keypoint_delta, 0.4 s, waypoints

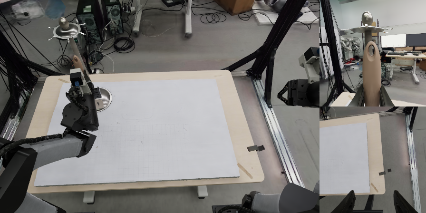R 370 463 346, -7 84 53, 100 9 -1, 59. L -266 514 480, -26 -26 93, 96 5 28, 22. Camera 810, 0 83 56, 100 0 0

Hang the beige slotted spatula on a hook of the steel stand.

R519500502507513488517501491 L497491502473491491516494503
